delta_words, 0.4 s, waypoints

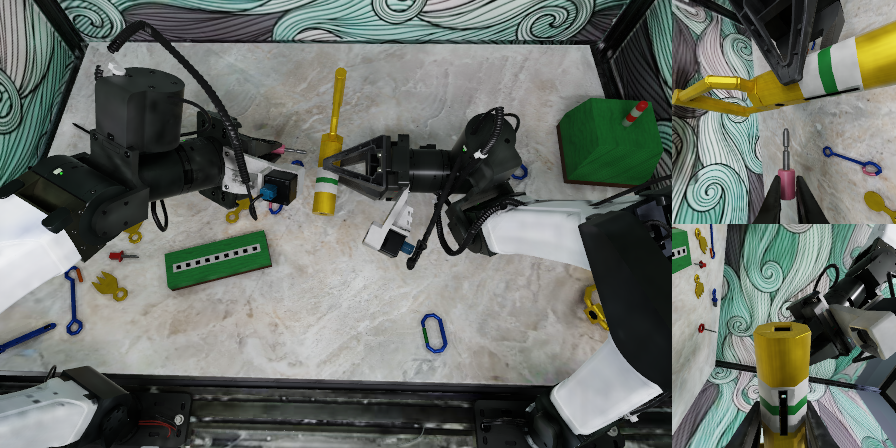R -10 476 301, -100 -6 1, 5 -96 -29, 28. L -92 465 323, 63 55 54, -14 77 -62, 11. Camera 698, -2 91 42, 100 2 0

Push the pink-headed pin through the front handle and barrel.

R tipaway 0 close 28 L right 12 up 5 near 3 ccw 1 tipright 1 close 11
